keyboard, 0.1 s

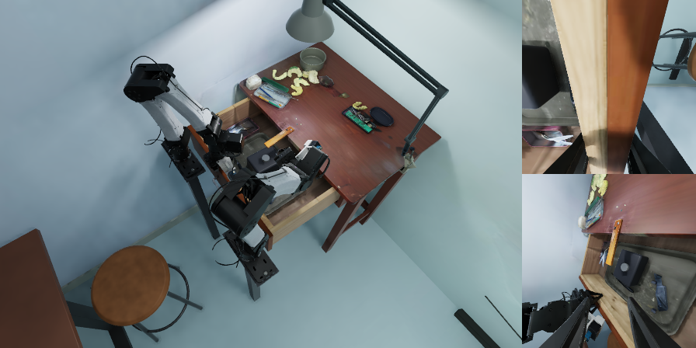R 74 903 588, -26 54 80, 56 76 -33, 52. L -164 1044 634, 1 100 2, -82 2 -58, 42. Camera 1002, -1 87 50, 100 1 0

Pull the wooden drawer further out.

R> x1 L> a1 r1 s1 z16
